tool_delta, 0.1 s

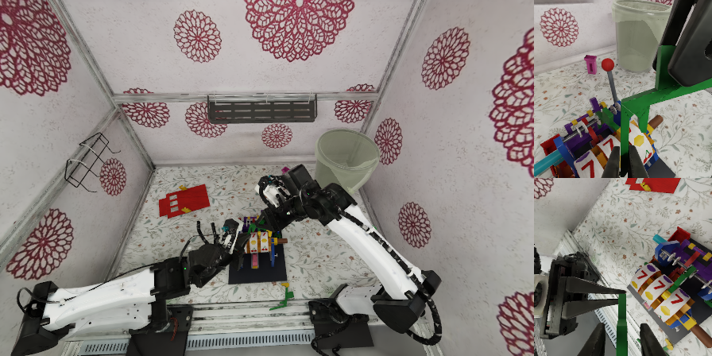R -10 559 311, -70 71 8, 57 48 67, 30. L -62 623 293, 60 32 73, 78 -7 -62, 6. Camera 884, 0 76 65, 100 0 0

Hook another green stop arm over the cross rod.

R502500501500501500499 L500500500500500500494
